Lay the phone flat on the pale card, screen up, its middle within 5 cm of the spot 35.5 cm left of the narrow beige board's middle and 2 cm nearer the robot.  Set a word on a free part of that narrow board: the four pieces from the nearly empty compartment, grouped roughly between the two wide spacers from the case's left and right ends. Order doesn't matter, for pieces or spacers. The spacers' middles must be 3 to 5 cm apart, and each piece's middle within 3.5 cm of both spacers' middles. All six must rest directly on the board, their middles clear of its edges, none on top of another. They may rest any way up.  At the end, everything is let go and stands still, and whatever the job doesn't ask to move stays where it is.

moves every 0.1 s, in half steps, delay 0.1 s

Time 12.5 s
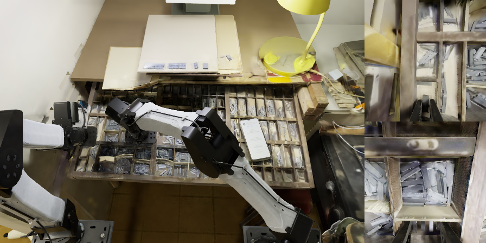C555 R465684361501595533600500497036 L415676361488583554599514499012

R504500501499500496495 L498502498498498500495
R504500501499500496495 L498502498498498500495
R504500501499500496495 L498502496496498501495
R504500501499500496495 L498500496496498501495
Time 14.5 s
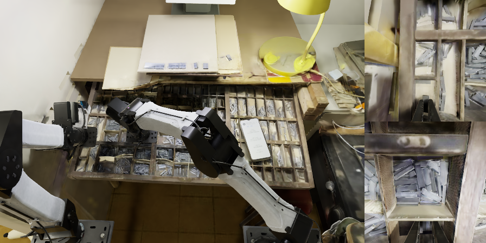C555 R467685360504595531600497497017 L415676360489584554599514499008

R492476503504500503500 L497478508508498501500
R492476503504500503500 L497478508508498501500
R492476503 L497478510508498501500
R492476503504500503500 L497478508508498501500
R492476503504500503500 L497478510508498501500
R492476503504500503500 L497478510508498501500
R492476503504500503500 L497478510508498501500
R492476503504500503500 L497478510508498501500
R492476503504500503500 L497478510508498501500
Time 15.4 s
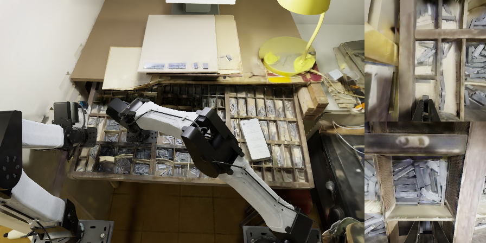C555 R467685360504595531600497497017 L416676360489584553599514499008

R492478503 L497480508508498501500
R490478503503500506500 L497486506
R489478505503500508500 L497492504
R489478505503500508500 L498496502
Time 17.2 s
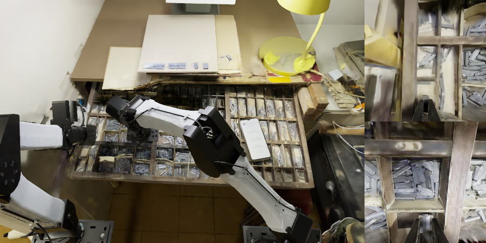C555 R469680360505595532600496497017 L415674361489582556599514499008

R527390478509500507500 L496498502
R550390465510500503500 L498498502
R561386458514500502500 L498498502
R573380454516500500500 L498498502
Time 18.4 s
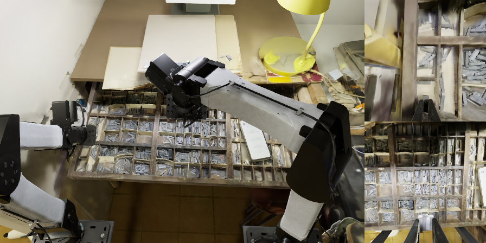C555 R506630352506588547600497494017 L415674361489582556599514499008

R611414520508492499500 L496498502
R611416516508492499500 L499496504
R605416517506490501500 L499496504
R593412518506488503500 L499496504
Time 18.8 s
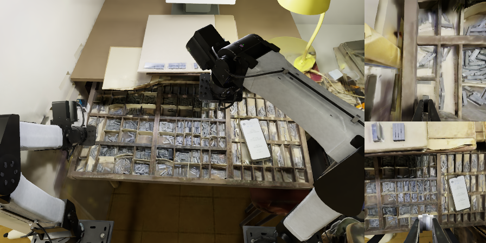C555 R527617357510586550599494491017 L415674361489582556599514499008

R581410522509486507500 L497496504
R555424537509486507500 L497496504
R533442552507486507500 L497496504
R505464542505486507500 L499496504
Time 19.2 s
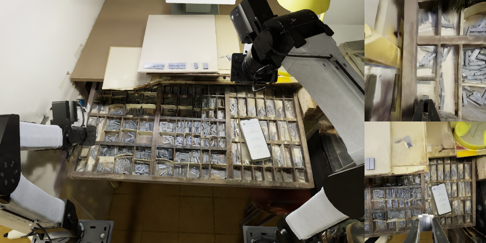C555 R544603363510583555599495490017 L415674361489582556599514499008

R481494557501486506500 L499496504
R466512569497488506500 L499496504
R462508578501490508500 L499496504
R462514581503492508500 L499496504
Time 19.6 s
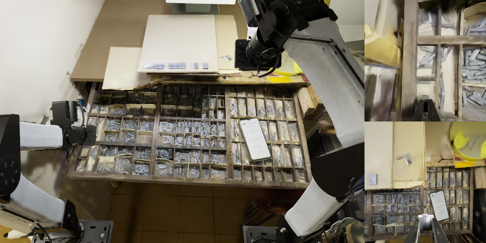C555 R544603371509584554600494493017 L415674361489582556599514499008

R467516573503494508500 L499498504
R469508560505494509500 L499496504
R472514552505494509500 L499498504
R475516543505496509500
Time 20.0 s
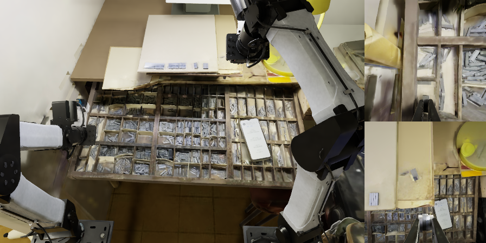C555 R541606380509585552600493495017 L415674361489582556599514500008

R474514546507496511500
R475508543509496511500
R475506542510496513500
R477502539510496513500
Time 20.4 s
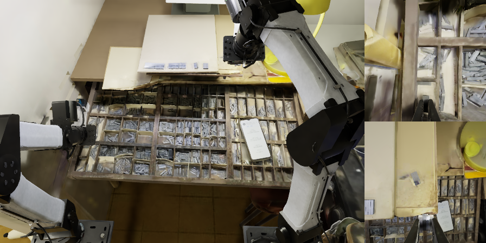C555 R540610383510585551600492495017 L415674361489582556599514500008

R475506540509496511500
R475510540507496511500
R475508538509496511500
R477506537509496511500
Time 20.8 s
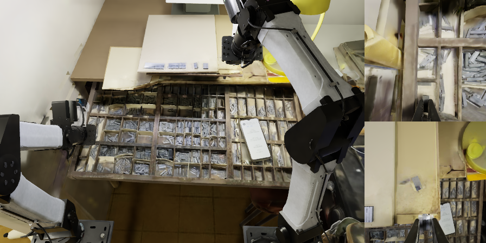C555 R539612385509585551600492495017 L415674361489582557599514500008

R478502533509496511500
R480502529507496509500
R479504527507496509500
R481502525507496509500
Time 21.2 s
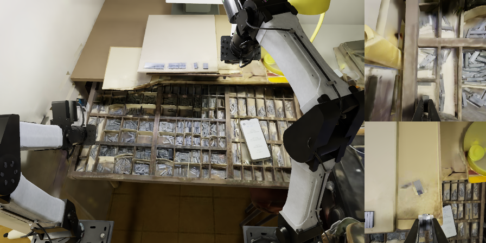C555 R539612387509585552600493495017 L415674361489582557599514500008

R481498523507496509500
R481498523507496509500
R483498522507496509500
R482498520507496509500
R482498520507496509500
R482498520507496509500
R482500520505496509500
R482498520505496509500
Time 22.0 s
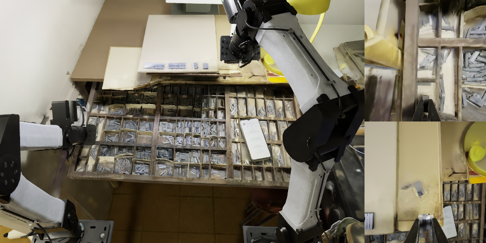C555 R539612387509585553600493495017 L415674361489582557599514500008

R484500518505496509500
R486500518505496507500
R486498518505496507500
R486498516505496507500
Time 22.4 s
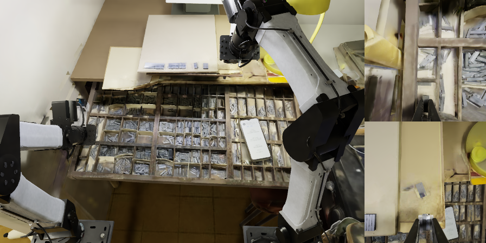C555 R538613388507585553600494495017 L415674361489582557599514500008

R488498516505498507500
R488498516505498507500
R488500516505498505500
R488498516505498505500
R488498516505498505500
R488498516505498507500
R488498516505498505500
R488498514505498505500
R488498514505498505500
R488508514505498507500
R488516514505498507500
R487524512505498505500
R487518510507498507500
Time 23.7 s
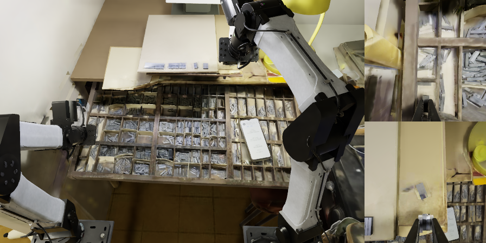C555 R538617388508586551600493496017 L415674361489582556599514500008

R487498512509498509500 L500478500506500501500
R487490510511498509500 L500458500512500502500
R487490510509498507500 L500436502514500502500
R487490510509498507500 L502424500512500502500
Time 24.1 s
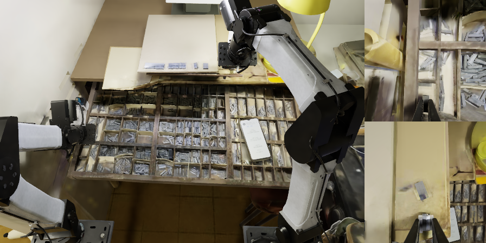C555 R538618388507585552600494496017 L415669362488578561599515500008

R487490510507498507514 L519426490504502499500
R489490509507498507509 L536428485499504496500
R489490509507498507500 L540442481497504494500
R489490509507498507500 L547450474497504492500
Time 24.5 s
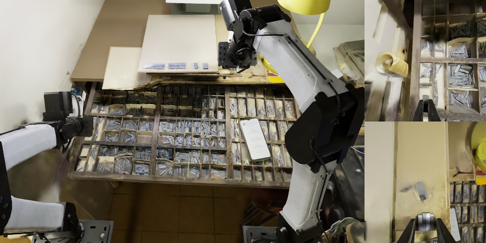C555 R538618388507585552600494496027 L419656363491575566599514498008

R489492507507498507500 L552456467495504491500
R489492507505498507500 L564450468497504490500
R489492507505498507500 L545458476499502492500
R490476503507498507500 L543456476499500492500
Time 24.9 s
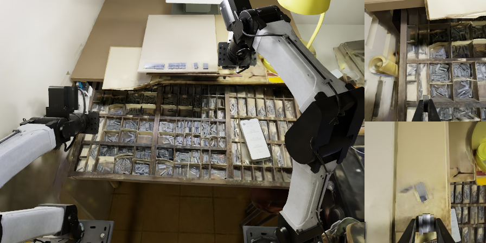C555 R538618388507585553600494496027 L429648360497575566599509494008

R490462499507498507500 L545456474499500492500
R489450495505498507500 L557444473501504492500
R489450495505498507500 L544452478501502494500
R491462491503498506500 L539452477501500492500
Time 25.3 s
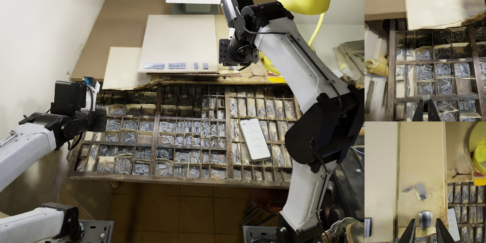C555 R538614388507584554600495495027 L437642358502574567599506491008

R492482487 L543454474499500492500
R494482485 L557444473501502492500
R495480491 L540452479503500494500
R498484488 L538452483503498494500
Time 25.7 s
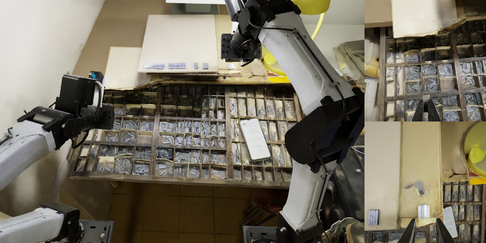C555 R539609386507584555600495495027 L447633355509573568599501486008

R500490484 L542454483503498494500
R503490477 L557444485503500494500
R501486480503498506500 L543456488503500494500
R508480471505498507540 L540464497503498496500
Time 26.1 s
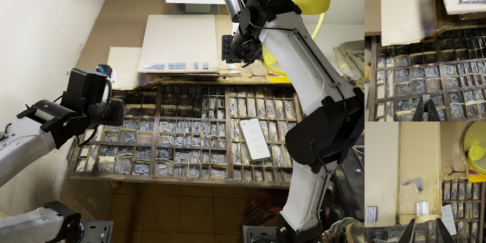C555 R539611385507585552600494496027 L455626354513571569599498484008

R516480468507498507540 L544470500502496498500
R521484463507498507540 L561460504506498497500
R513480478511498509529 L545464502506498497500
R515482476511496509520 L541464509508496497500
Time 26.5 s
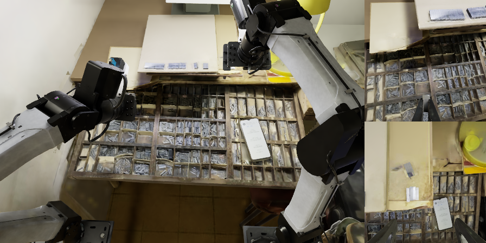C555 R543612379509586550600493495081 L465621354517569570598496481008

R520490469511496509506 L546464514508494497500
R531496456511496509500 L565458520510496497500
R520488469513496508500 L548468512508498497500
R517490474515494510500 L544464514510496497500
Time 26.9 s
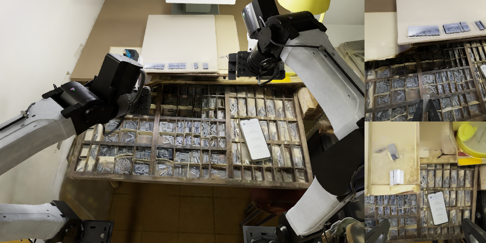C555 R550614370509586550600493494093 L476616356519566572598494479008

R515500478515492510500 L549460518512496496500
R522518467513492508500 L568452524514498496500
R513504478513492508500 L551464518510498497500
R506506485517490510500 L547462518512496496500
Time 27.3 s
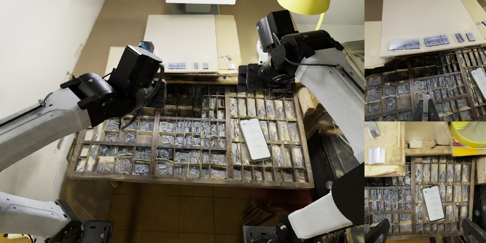C555 R555618364508586550600493495093 L484612359521564574597494478008

R505512489521490509500 L551458520512496496500
R512532480519488510500 L568450524513498494500
R505514491517490508500 L551462518510498497500
R500514500521488509500 L547466518510496497500
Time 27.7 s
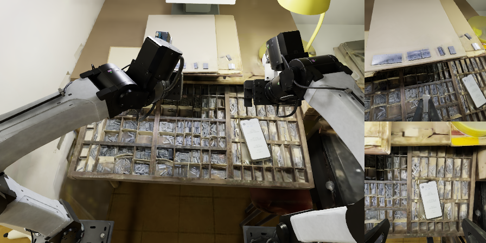C555 R559625358506585552600494497093 L495607362523560577597493477008

R497522504525486509500 L551464522512496496500
R503544494523486509500 L568458526512498496500
R498522502521488507500 L549472518510498499500
R497518506525486509500 L546478526508498499500
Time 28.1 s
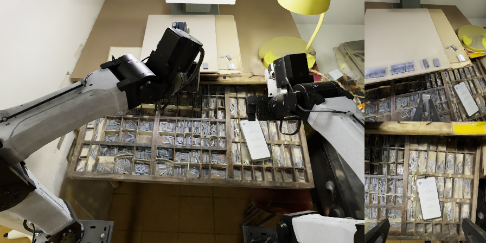C555 R562633354504583555600495500093 L505602365524556579597491476008

R497526506529484508500 L547482534506498499500
R503544496527484509500 L558480543506498499500
R503548494527482509500 L556492545
R502544502531482508500 L550504544
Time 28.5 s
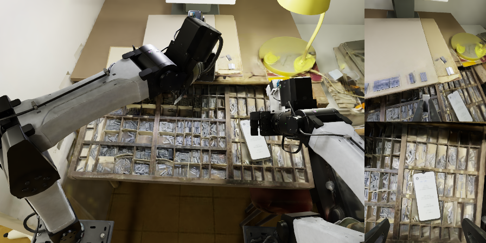C555 R565643350501581559600496504094 L514599372526552581597489476008

R502544502533480508500 L546508546
R493518511529482508500 L528508531
R494516513531482508500 L524516531
R494516515533482508500 L524520533
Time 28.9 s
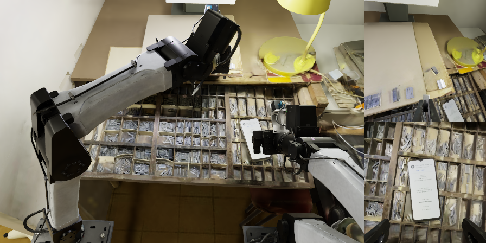C555 R568655345497578563600497508094 L523599378526552581596489476008

R497524506529484506500 L527516535
R493524509525484505500 L520530532
R489510522525484505500 L511536525499500506500
R489510524523486505500 L507532523
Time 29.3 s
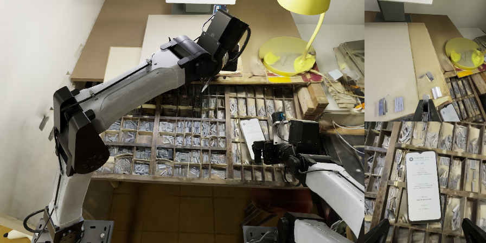C555 R569664343494574567599498512094 L528603383526553581597490476008

R488506520519488506500 L507520519
R486502520519490504500 L507516519
R486498520519492504500 L508512517
R486500518517492504500 L508510517
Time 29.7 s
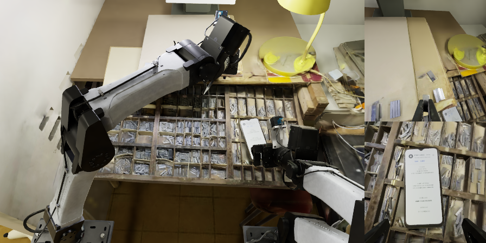C555 R570668343492572569599498513094 L529607385525553581597490477008

R488502516515492504500 L506510517
R486500516513492504500 L506510517
R486500516513494504500 L506510517
R488500514513494504500 L506508515
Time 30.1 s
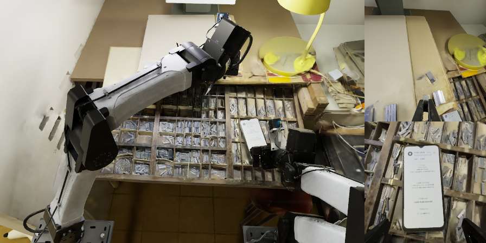C555 R569671344492572569599498514094 L530609386525553581597490477008

R487496512513494504500 L504506512
R489490511511494505500 L501500510
R487484512513494504500 L501498510
R487486512511494505500 L501498508
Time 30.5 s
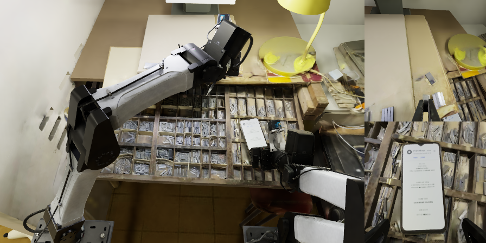C555 R569672344492571570599497514094 L531610387525553581597490477008

R487486512511494505500 L499498508
R487488510509494505500 L499500508
R487488508509494505500 L499502508
R487488508509494505500 L499500508
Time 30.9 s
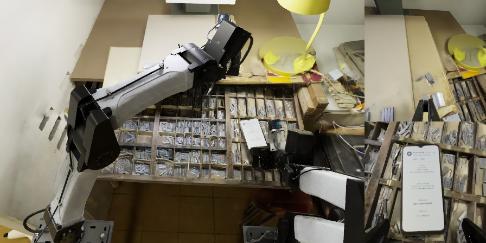C555 R570672344492570571599497514094 L531609387525553581597490477008

R487488508509494505500 L499502508
R487488508509494505500 L499502508
R487488508509494505500 L499502508
R489490507509494505500 L499502508
R491492505506496503500 L499502508
R495494505 L499502506
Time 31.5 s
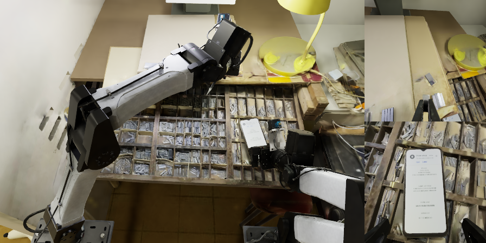C555 R568671345490569572599498515094 L531609387525553581597490477008

R496496502 L501500504
hold
hold
hold
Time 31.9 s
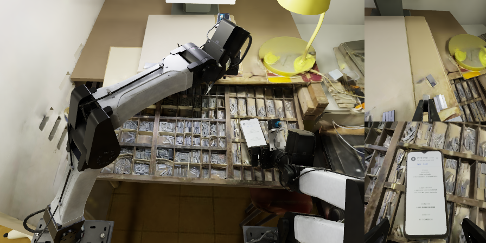C555 R568671345489568573599498516094 L531609388525552581597491476008

hold
R497514508504498499500 L502506498
R496530517505498495500 L502512498
R497538523507498495500 L501518496
R497530527509498493500 L501526492
R502510534515500492500 L499530490
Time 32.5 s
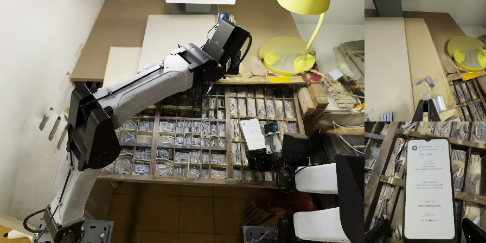C555 R567678345488570571598499518094 L531611388525552582597490476008

R504502534515502494500 L498524488
R506502528511502495500 L499512490
R507508521509504495500 L499500490
R506504515505504495500 L499492490
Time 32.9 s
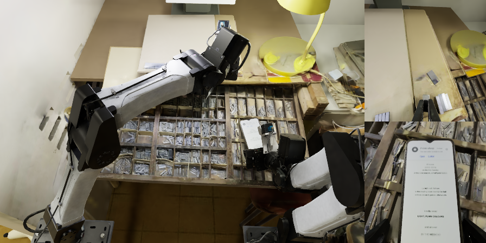C555 R566680348488567574598498519094 L531615388525553581597492476008

R507502511505504495500 L497492490
R507496509503504496500 L497494490
R507500507 L495494491
R506504503499504496491 L497496490500498500514
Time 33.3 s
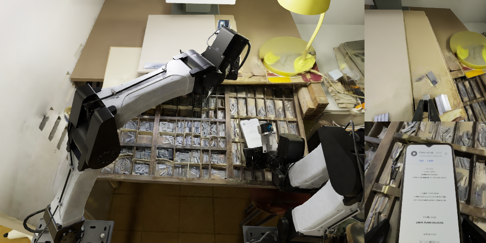C555 R567680350488565575598497518094 L531614388525553581597491476008

R506504501499504496491 L497494490500498500505
R506504501500502498482 L497496490
R506506501498504498482 L495496491
R506506499498502498482 L495494491
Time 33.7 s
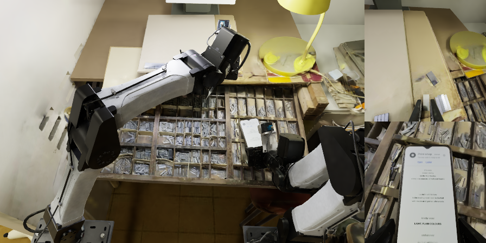C555 R567679350489564576598496518078 L531614388525553581597491476014

R504506499498502498482 L495494491
R506506499498502498491 L493496491
R504506499498502498491 L495496491
R503486496498502498491 L495496491
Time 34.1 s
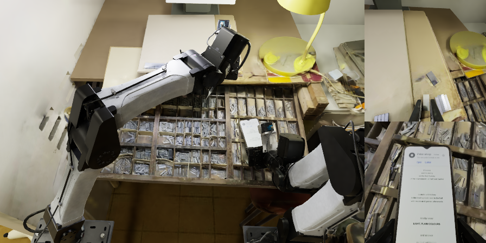C555 R567679350489564576598496518077 L531614388525553581597491476014

R503468492 L495494491
R502440486 L486474484
R500418488500500498490 L479452477
R493422489498494496490 L470438468500502500500
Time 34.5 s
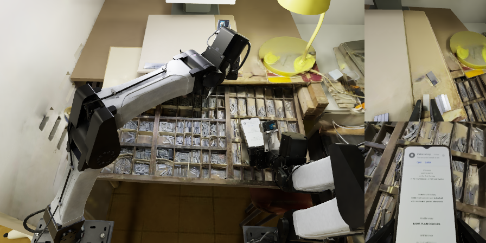C555 R567672348489563577598496518077 L531615388524553581597492476014

R485432490494488497490 L463422462502504500500
R468446490489478495490 L454420454504512498500
R456452487489468495490 L449434448504522499500
R440442492491458495490 L440464441504534503540
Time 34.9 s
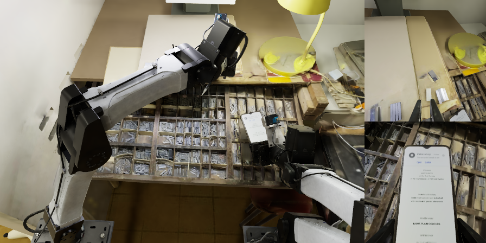C555 R564663346485566573597494525077 L526607383528553580596492472014

R433430493495452495490 L435476446506542503540
R425418496498448496490 L432478442506548503540
R422414492499446496490 L436470440510554501540
R445436493500460498490 L464464452510544497532
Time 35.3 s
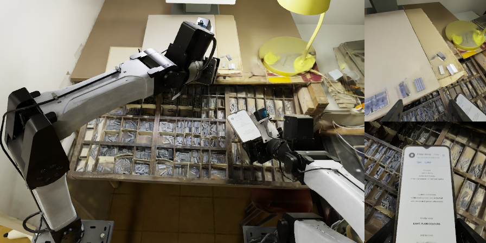C555 R555656345472570566589494544077 L515608376538555574590496457071

R444436489500460498490 L467468448510546497513
R440434488498458498490 L464476442510552499500
R447438495500464500490 L467492448506542501500
R441430497502460500490 L456486443506544501500
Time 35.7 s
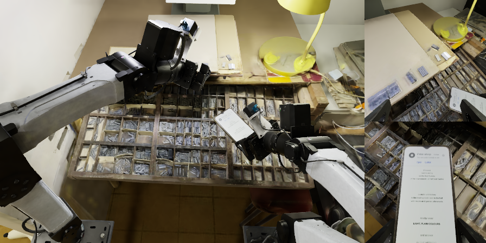C555 R547649343461572557579494561077 L507605371552553567580497440094

R438432490498458500490 L457482435508550499500
R448444490498464500490 L466492440504542501500
R442436489500462502490 L458496437504544501500
R440434486498458500490 L459504429502552502500
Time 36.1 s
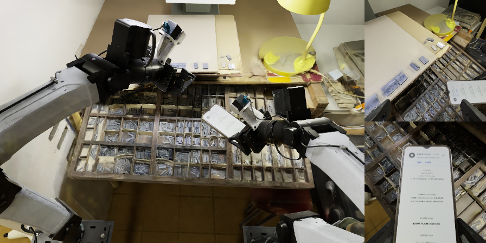C555 R540642342453574549567494574077 L499603366563551559568500427094

R448444487498464500490 L467514432500544502500
R442434487498460502490 L461520428500546502500
R439434482496456501490 L463526418500554502500
R448444485496464502490 L474526425498546502500
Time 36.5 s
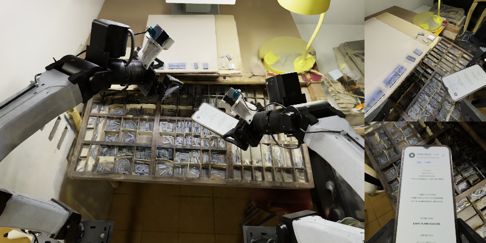C555 R533635342447576539553494584077 L492605361572551547554503416094

R443454483497462504490 L468534423498546500500
R443468479494462503490 L471542413498552498500
R451474482494468503490 L478538420496546499500
R446482487497466504490 L472540421496546497500
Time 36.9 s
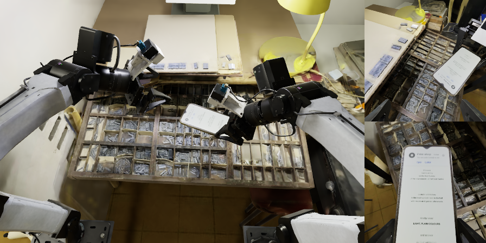C555 R525631340443577527538496592077 L485610355578553533537504407094

R446492487497466504490 L473544415496552497500
R451492492499472504490 L476544422494544497500
R451498492499472506490 L476548422492544497500
R457498493499476506490 L480548422491542495500
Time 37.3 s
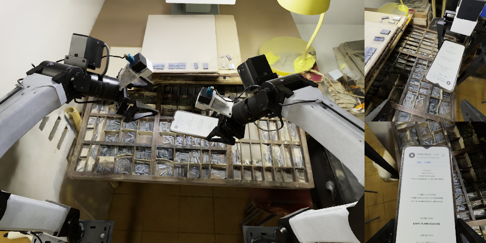C555 R518634339441579516524498597077 L480615348583553518517507402094

R455498498501478508490 L478546426489540495500
R458494499501480508490 L481538432487534496500
R460490503503482510490 L490524441487526496500
R462488505503484510490 L498508452489516493500
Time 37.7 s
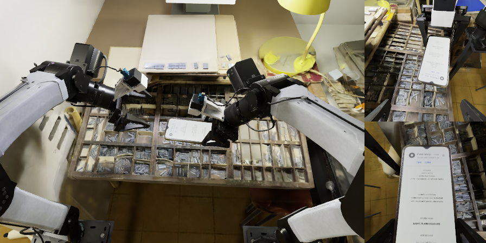C555 R515637338442581510516500599077 L476622343584554506503506400094

R464486505503484510490 L501496462491510493500
R464484505501486510490 L502494467491506493500
R466482504501486510490 L502494469489504493500
R466482504502486512490 L502494469489504493500
